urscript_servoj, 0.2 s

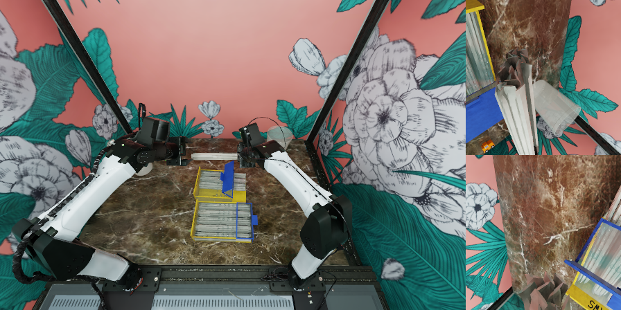R joints 26 100 93 -43 1 109, 422 -98 222, 58 27 -77, -79 -3 -61, 8. L joints -24 90 92 -46 9 -109, 390 104 288, 59 -44 -68, 76 2 65, 61. Camera -52 -61 799, 64 -1 -77, 0 -100 1
servoj([0.4623, 1.7396, 1.6178, -0.7536, 0.0194, 1.9045]) # right
rq_move(235) # right
servoj([-0.4172, 1.5711, 1.6134, -0.7976, 0.1515, -1.8984]) # left
rq_move(95) # left

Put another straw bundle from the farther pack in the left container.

servoj([0.4644, 1.7354, 1.6161, -0.6777, -0.0004, 1.9121]) # right
rq_move(243) # right
servoj([-0.4157, 1.5728, 1.6117, -0.7978, 0.1683, -1.8874]) # left
rq_move(91) # left
